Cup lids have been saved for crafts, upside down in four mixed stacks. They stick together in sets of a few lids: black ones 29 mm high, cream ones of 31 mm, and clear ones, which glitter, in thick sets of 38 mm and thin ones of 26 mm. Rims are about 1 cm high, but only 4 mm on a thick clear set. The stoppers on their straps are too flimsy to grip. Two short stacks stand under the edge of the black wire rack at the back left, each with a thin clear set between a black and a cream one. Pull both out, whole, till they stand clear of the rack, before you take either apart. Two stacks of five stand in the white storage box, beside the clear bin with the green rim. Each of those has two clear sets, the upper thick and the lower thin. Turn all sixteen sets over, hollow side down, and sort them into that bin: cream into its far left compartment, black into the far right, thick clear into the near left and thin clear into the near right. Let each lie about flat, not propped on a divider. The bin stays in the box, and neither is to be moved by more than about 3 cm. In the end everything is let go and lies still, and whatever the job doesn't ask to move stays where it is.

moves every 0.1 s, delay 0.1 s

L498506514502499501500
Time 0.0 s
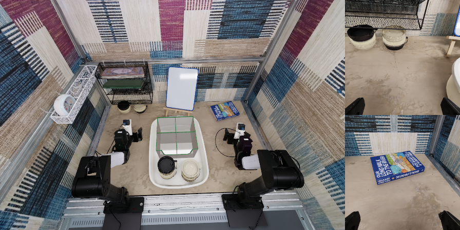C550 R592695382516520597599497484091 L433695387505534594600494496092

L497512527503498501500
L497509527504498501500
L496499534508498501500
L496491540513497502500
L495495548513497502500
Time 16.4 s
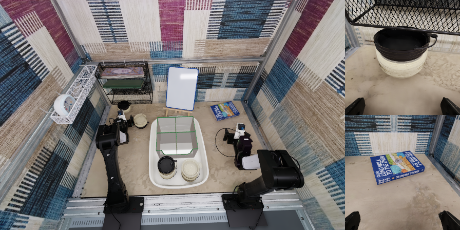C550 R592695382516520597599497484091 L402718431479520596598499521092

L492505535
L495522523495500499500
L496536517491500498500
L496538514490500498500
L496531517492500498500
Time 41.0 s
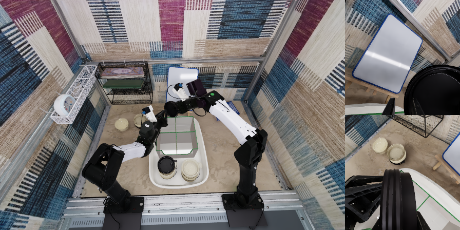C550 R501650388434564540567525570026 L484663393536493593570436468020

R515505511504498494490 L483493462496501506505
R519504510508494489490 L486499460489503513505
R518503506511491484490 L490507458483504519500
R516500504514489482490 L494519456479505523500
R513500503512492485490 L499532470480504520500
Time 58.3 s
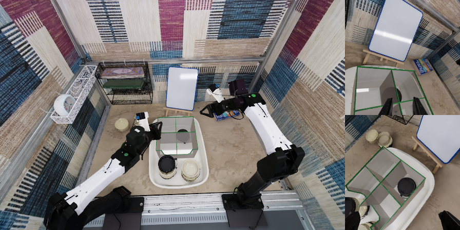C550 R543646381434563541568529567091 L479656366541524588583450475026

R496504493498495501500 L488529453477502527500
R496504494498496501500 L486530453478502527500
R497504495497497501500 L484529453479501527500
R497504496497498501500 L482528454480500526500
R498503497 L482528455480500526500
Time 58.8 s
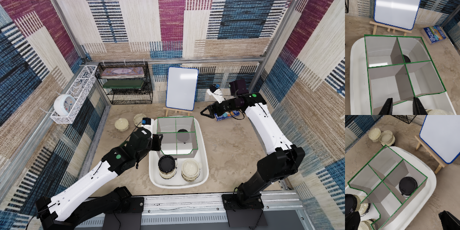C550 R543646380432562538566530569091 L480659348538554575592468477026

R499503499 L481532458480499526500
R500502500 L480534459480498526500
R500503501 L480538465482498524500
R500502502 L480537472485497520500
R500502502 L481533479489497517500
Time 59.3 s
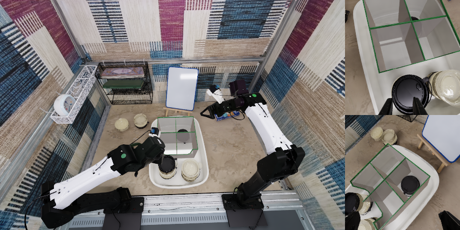C550 R543646379431562537565531569091 L479668333523578558596489476026

R500502502 L484525486493497513500
R500502502 L487523491495498510500
R500502502 L487523495497497508500
R500502502 L489522496498498507500
L491520497498498506500
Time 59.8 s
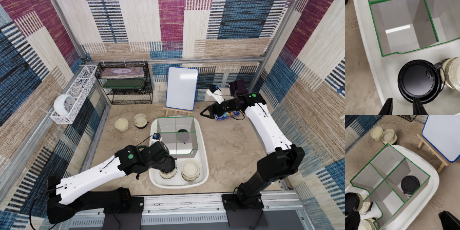C550 R543647379431563536565531569091 L476675328514585551597497478026

L493517498499499504500
L494516499500499504500
L494516499500499504500
L495514499500499503500
L495511499500499503500
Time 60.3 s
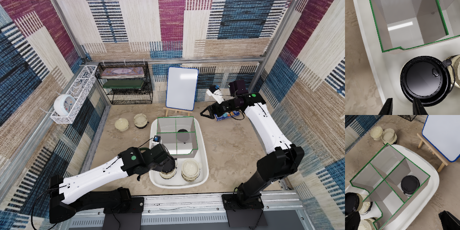C550 R543647379431563536565531569091 L476679328512586550597499478026

L495509499500499503500
L494507499
L494507499500499503500
L494507499500499503500
L494508499500499503500
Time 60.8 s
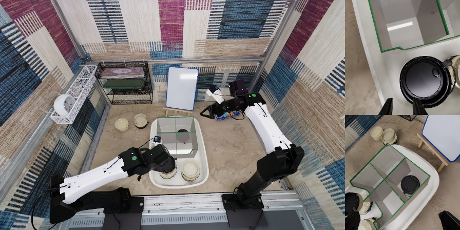C550 R543647379431563536565531569091 L476680328512586549597499478026

L494506499500499503500
L496503500
L497500500
L498500500
L498500500
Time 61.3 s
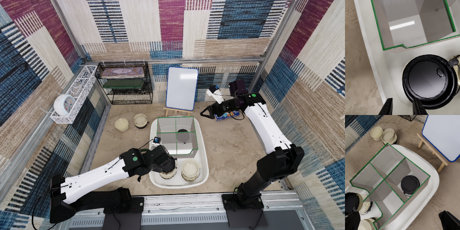C550 R543647379431563536565531569091 L475681328510586550598501479026

L498501499
hold
hold
hold
hold
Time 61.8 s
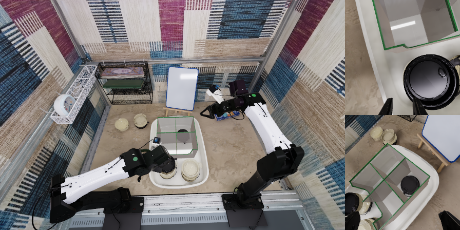C550 R543647379431563536565531569091 L474682327509586550598502479026

hold
L501509505
L503517509
L504516509
L507514511
L510513511501502497500
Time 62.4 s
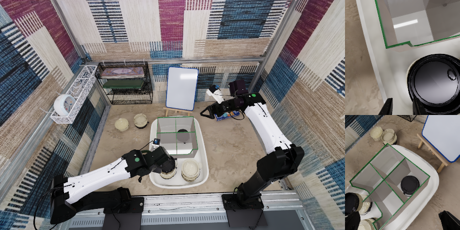C550 R543647379431563536565531569091 L473687329507587550598503480026

L509515510500502497500
L509513509500502498500
L510509507500502497500
L510508506500502497500
L508509505499502497500
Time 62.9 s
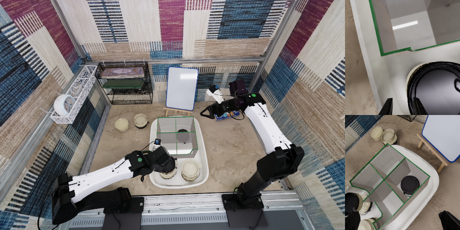C550 R543647379431563536565531569091 L474691331507586550598503480026

L507509505
L507510505
L507508505
L507506504
L507503503
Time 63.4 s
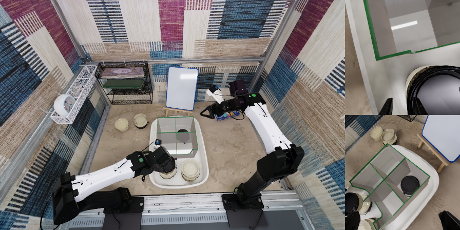C550 R543647379431563536565531569091 L474694332508586550598503480026

L506502502
L505502501
L505502501
L504502501
L503502500
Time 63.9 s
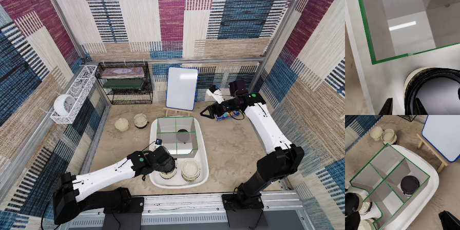C550 R543647379431563537565531569091 L475695333509586550598501479026

L502502499
L501501499
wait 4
L499502499
L499504499
L499504499
L499504499
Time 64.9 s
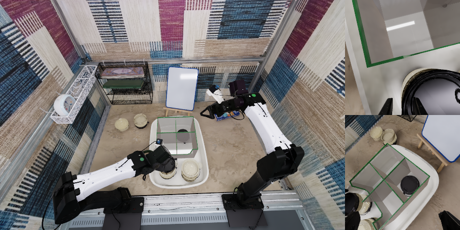C550 R543647379431563537565531569091 L476695333511586550598500479026

L499504499500500501475
L499504499500500501475
L497504498499500502490
L497504497
L497503497
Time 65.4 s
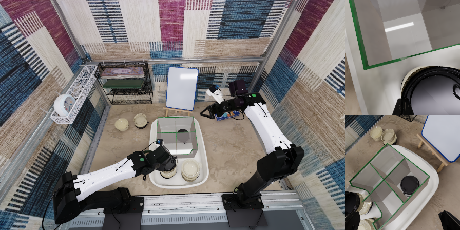C550 R543647379431563537565531569091 L477695334512586550598499478002

L496503498
R501496499 L496500499
R501492499 L497496499
R500486498 L499491500
R499481497 L499485500
R495479495 L499477500
R493481494 L501470501
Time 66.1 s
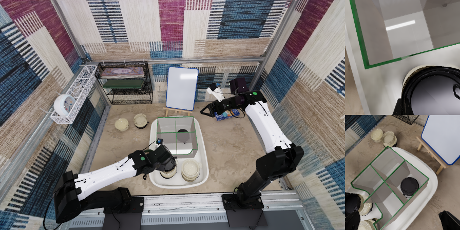C550 R543643380431562538565530570091 L476695333509587548598502478002

R486484494 L505461510506499494499
R481486495 L508454518511498488499
R478489496 L509455528515497483499
R477491498 L511455536519496478499
R476494499 L515456542523497475499
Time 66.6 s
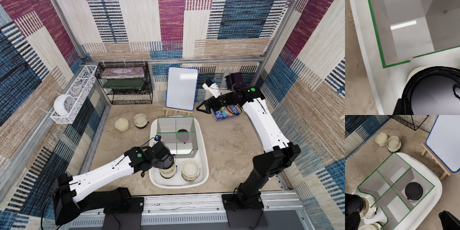C550 R535637380430562537564530571091 L474687336511585552598498482002

R475495501 L518459544524498474499
R475496502 L519461546525498475499
R475496504 L519458550526497474499
R476497506 L517457554528496474499
R475497507 L516455554528496474499
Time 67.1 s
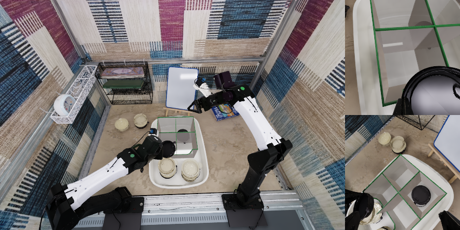C550 R525637380431564534564531570091 L477684348525571566597480484002

R475499509502502501500 L517451554529497474499
R475499510503502501500 L520447555529498473499
R477500511503502501500 L520444555530498472499
R478500511503502501500 L519441555531498472499
R481500511503502502500 L518438555532498472499
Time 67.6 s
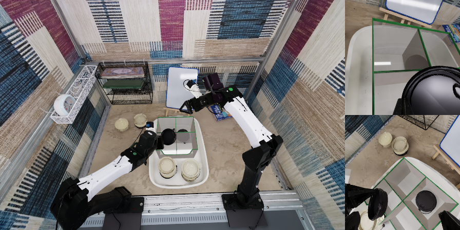C550 R515642382432565534565531570091 L480683367533549581591462486002

R488497509504501502500 L515440541528499477499
R489498508504501502500 L513438540528499476499
R492497506503501501500 L510441528524499480499
R490502506 L509443535525498479499
R489506507 L509442538525498478499
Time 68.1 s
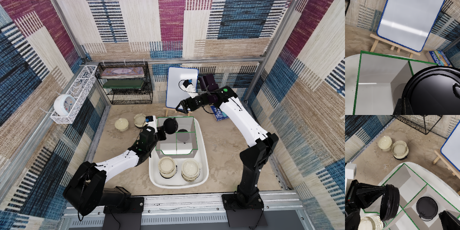C550 R511642384432564536565530570091 L483679379537531588585451482002

R490504506 L507443535524498479499
R490503506 L507437535525498479499
R491502505 L507430532526498479499
R491503505 L506431531525498480499
R492504505 L504437526523499482499
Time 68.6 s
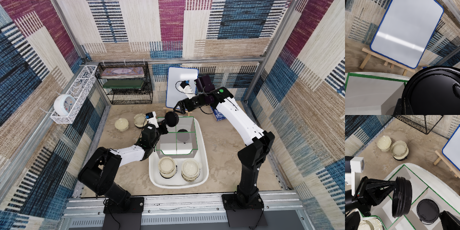C550 R508644385432564536565530570091 L486678391536516592579442479002

R493503504 L503442517520499485499
R492505504 L502446511518500488499
R491506504 L502450506516500490499
R491506505 L501453505515500491499
R492506504 L501456505513500492499
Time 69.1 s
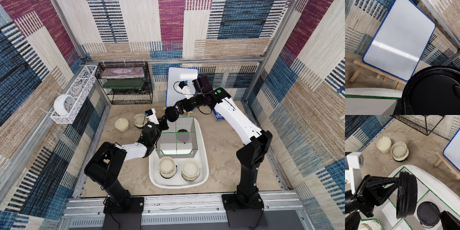C550 R506646386432564536565530570091 L486674395536506593574438475002

R492506505 L501458505513500493499
R492506504 L501463504511500494499
R491506504 L500473501509500495499
R493505503 L499484500505500497499
R494503502 L499491499503500498499
